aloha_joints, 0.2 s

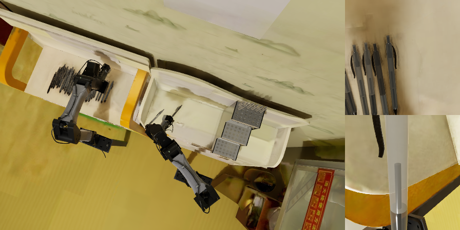R joints 58 74 60 -31 -7 83, 176 18 207, 27 67 -70, -28 -64 -72, 10. L joints 8 87 71 -62 7 12, 305 337 137, 20 -8 -98, -9 -99 7, 17. Camera 112 -140 1508, 13 5 -99, 36 -93 0
[0.142, 1.515, 1.234, -1.084, 0.124, 0.211, 0.18, 1.008, 1.289, 1.051, -0.533, -0.119, 1.457, 0.10]

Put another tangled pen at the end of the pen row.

[0.187, 1.348, 1.319, -1.343, 0.465, 0.468, 0.17, 1.111, 1.146, 0.926, 0.017, -0.176, 1.536, 0.04]
